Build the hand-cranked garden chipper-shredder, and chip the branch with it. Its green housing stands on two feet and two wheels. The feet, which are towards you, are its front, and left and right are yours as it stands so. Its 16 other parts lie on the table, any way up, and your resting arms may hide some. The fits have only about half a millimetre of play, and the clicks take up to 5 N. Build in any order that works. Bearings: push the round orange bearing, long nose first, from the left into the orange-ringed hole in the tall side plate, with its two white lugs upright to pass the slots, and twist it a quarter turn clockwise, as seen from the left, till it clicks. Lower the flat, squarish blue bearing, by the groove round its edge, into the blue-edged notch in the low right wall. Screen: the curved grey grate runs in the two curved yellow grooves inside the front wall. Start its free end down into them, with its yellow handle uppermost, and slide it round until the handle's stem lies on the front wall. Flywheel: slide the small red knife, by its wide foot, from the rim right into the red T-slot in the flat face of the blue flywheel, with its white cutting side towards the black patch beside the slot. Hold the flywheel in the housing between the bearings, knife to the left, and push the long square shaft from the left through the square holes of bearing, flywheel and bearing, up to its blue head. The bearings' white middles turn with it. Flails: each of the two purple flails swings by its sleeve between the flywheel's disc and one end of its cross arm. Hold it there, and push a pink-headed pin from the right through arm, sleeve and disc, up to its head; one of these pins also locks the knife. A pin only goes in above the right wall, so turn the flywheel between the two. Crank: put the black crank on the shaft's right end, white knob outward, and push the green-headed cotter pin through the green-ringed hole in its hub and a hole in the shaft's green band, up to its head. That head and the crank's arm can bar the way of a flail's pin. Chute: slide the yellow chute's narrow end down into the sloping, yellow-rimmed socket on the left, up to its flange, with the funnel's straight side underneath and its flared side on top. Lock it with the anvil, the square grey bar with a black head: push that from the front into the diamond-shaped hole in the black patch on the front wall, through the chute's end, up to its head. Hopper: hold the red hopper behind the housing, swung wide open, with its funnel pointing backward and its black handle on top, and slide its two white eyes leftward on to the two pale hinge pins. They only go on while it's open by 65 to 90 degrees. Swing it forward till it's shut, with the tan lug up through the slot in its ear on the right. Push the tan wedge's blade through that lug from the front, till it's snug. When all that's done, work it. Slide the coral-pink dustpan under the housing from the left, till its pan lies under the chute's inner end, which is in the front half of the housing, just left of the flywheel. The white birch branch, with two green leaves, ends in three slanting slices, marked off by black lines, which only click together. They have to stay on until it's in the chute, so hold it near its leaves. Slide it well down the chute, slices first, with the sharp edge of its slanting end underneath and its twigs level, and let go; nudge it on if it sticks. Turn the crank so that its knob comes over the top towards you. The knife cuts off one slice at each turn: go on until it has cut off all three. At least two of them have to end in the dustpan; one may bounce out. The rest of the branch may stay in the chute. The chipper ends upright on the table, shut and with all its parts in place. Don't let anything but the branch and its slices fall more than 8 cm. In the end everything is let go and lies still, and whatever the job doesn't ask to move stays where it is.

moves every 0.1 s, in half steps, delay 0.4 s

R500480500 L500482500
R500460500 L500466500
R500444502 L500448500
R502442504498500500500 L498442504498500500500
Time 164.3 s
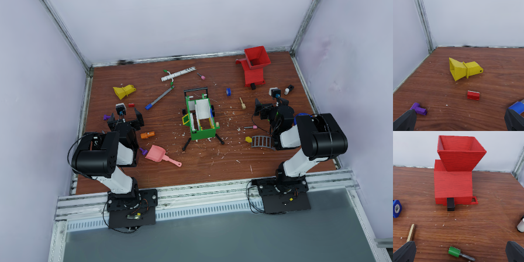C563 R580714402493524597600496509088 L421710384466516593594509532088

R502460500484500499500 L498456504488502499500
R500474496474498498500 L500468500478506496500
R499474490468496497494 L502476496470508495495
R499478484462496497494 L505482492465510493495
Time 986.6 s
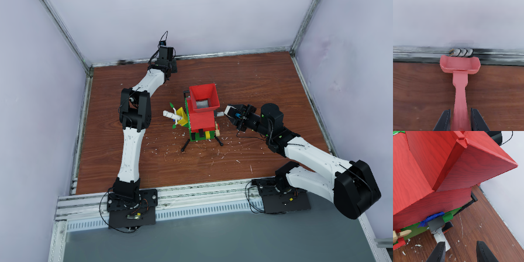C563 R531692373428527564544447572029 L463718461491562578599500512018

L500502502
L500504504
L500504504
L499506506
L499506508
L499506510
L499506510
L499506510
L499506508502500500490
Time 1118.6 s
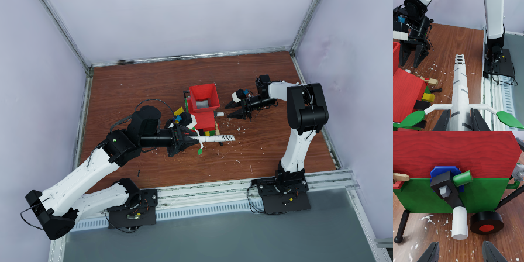C563 R533714383407534488487501599041 L499666332584548524529496404019

L446480493501498516490
L454482494503500514490
L460484496503500512490
L464486495503502512490
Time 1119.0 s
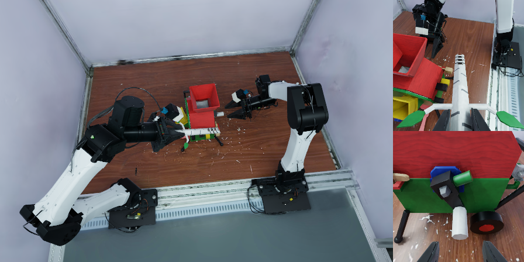C563 R533714383407534488487501599041 L488659333578554531535503406019

L464484495503500510490
L464484497503500510490
L464486497503500508490
L466488497505500509490
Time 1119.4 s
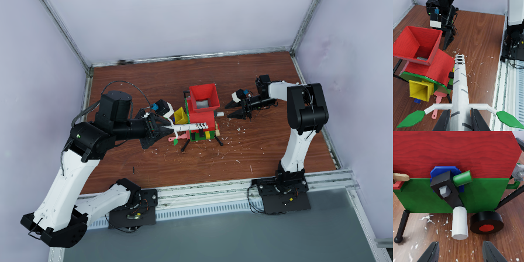C563 R533714383407534488487501599041 L481655334572559536539508408019

L466488497505502509490
L466488497507502511490
L464488501507500511490
L453494504509498515490
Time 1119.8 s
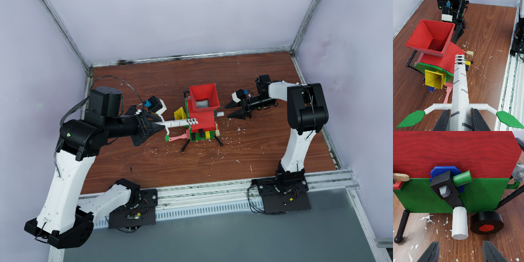C563 R533714383407534488487501599041 L474653336566562542544514411019

L441498509512496517490
L439510513514498517490
L451518512512504517490
L474518504509510511490
